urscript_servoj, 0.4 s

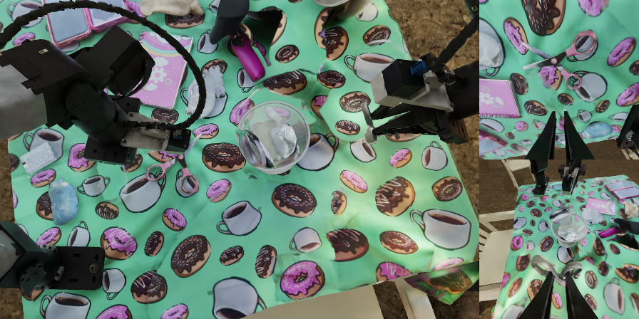R joints 35 80 56 -37 -44 -50, 193 -125 167, -11 77 -62, 99 12 -2, 19. L joints -38 87 56 -58 0 60, 196 248 66, 0 0 -100, -99 14 0, 14. Camera -7 -2 694, 27 11 -96, 3 -99 -11
servoj([0.6038, 1.3935, 0.9718, -0.6434, -0.7729, -0.8708]) # right
rq_move(204) # right
servoj([-0.6652, 1.5272, 0.9737, -1.0210, -0.0006, 1.0506]) # left
rq_move(218) # left

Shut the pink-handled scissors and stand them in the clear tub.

servoj([0.7226, 1.2851, 0.7755, -0.0063, -0.7344, -0.2562]) # right
rq_move(218) # right
servoj([-0.6706, 1.5372, 0.9634, -1.0011, -0.0052, 1.0662]) # left
rq_move(255) # left
